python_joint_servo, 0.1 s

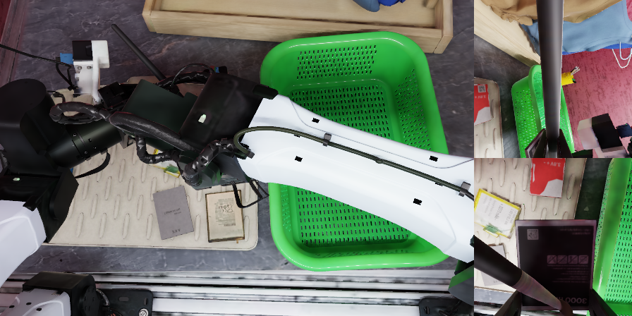R joints 66 118 109 -74 11 55, 207 69 136, 25 2 -97, 17 -98 3, 62. L joints -4 62 23 22 48 -57, 293 161 186, 59 -78 -19, -17 -35 92, 10. Camera 7 11 705, 34 9 -94, 3 -100 -8
right.servo_j([1.143, 2.055, 1.904, -1.289, 0.201, 0.953])
right.gripper.move(0.062)
left.servo_j([-0.063, 1.074, 0.393, 0.386, 0.840, -1.003])
left.gripper.move(0.010)

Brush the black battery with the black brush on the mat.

right.servo_j([1.143, 2.054, 1.904, -1.281, 0.205, 0.954])
right.gripper.move(0.050)
left.servo_j([-0.025, 1.237, 0.486, 0.448, 0.862, -0.968])
left.gripper.move(0.000)
